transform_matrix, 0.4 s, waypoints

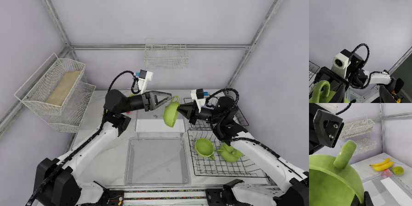R 309 -54 330, 33 94 -3, 93 -33 -18, 7. L 275 0 442, 4 -97 23, -76 12 64, 43. Camera -55 59 796, 64 -1 -76, -1 -100 1
right matrix: 0.175 0.928 0.330 0.309 -0.031 -0.330 0.944 -0.054 0.984 -0.175 -0.029 0.330; gripper: 0.007
left matrix: 0.651 -0.758 0.040 0.275 0.199 0.119 -0.973 0.000 0.733 0.641 0.228 0.442; gripper: 0.043

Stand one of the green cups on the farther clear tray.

right matrix: 0.183 0.961 0.209 0.297 -0.228 -0.165 0.960 -0.051 0.956 -0.223 0.189 0.363; gripper: 0.000
left matrix: 0.664 -0.738 0.119 0.295 0.240 0.060 -0.969 0.003 0.708 0.672 0.217 0.422; gripper: 0.045
